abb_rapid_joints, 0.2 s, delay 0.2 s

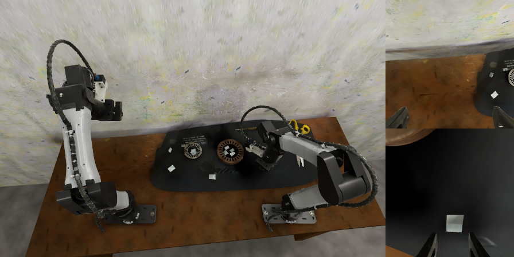R joints 19 82 41 -50 0 -25, 194 -245 25, 0 0 -100, 69 -73 0, 38. L joints 14 77 99 -85 5 12, 270 358 310, 47 2 -88, 1 -100 -1, 93. Camera -200 49 929, 55 1 -84, 0 -100 -2
T_ROB_R: MoveAbsJ [18.7,81.7,41.1,-49.8,0.1,-24.9], vmax, fine, tool0;
T_ROB_R: g_MoveTo 37.9;
T_ROB_L: MoveAbsJ [13.8,76.6,98.5,-84.6,5.4,11.7], vmax, fine, tool0;
T_ROB_L: g_MoveTo 93.2;

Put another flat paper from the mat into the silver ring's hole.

T_ROB_R: MoveAbsJ [18.6,84.5,39.7,-45.4,0.1,-22.8], vmax, fine, tool0;
T_ROB_R: g_MoveTo 32.9;
